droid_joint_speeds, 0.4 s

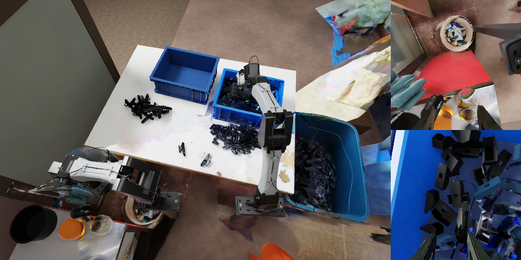R joints 7 129 112 -45 -20 14, 533 -105 100, 39 39 -83, 5 -91 -41, 38. L joints 81 78 58 -71 0 108, 31 438 104, -1 -2 -100, -45 -89 2, 51. Camera -133 43 959, 46 3 -89, 5 -100 -1

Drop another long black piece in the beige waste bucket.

[-0.05, -0.22, -0.35, 0.34, -0.21, 0.21, 0.58, -0.22, -0.26, -0.20, -0.07, 0.03, -0.19, 0.43]
